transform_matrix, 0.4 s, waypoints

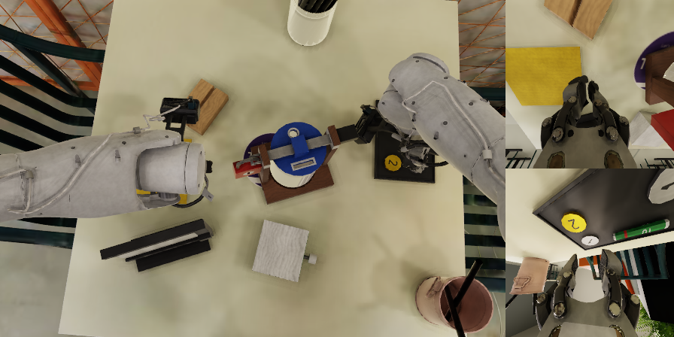R 459 -345 48, -19 -36 -91, 89 -46 0, 41. L 420 114 41, 26 0 -97, 2 -100 0, 0. Camera 215 -20 915, 23 2 -97, 7 -100 0
right matrix: 0.422 0.886 -0.195 0.459 0.807 -0.465 -0.365 -0.345 -0.413 -0.004 -0.911 0.048; gripper: 0.041
left matrix: 0.965 0.022 0.260 0.420 0.022 -1.000 0.003 0.114 0.260 0.003 -0.966 0.041; gripper: 0.000

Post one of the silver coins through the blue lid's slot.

right matrix: 0.421 0.886 -0.194 0.463 0.807 -0.464 -0.365 -0.343 -0.414 -0.003 -0.910 0.015
left matrix: 0.965 0.020 0.263 0.421 0.020 -1.000 0.004 0.115 0.263 0.001 -0.965 0.042
